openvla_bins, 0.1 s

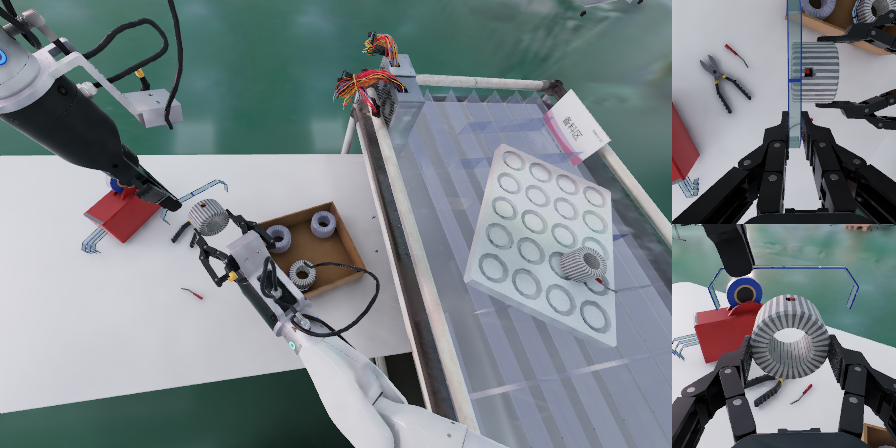R -233 -2 561, -68 -62 39, 73 -54 42, 62. L -281 -36 504, 11 41 90, 69 62 -37, 10. Camera 717, 15 -47 -87

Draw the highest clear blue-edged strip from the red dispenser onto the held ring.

128 128 128 128 128 128 116 130 129 127 128 128 128 15
